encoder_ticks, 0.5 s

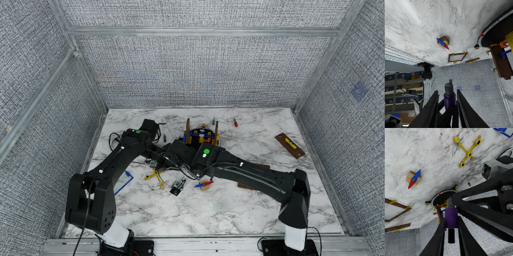R joints 64 111 108 -63 25 -90, 263 70 201, 53 13 -83, 41 83 39, 22. L joints -14 92 71 -59 52 -96, 268 100 177, -9 -79 -61, 98 -18 9, 34. Camera -119 60 885, 63 0 -78, -1 -100 0
2772,3311,3273,1328,2331,1020,22,1890,3095,2856,1377,2636,955,34

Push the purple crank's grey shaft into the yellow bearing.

2764,3301,3267,1322,2312,1022,9,1976,3040,2800,1485,2589,1314,34
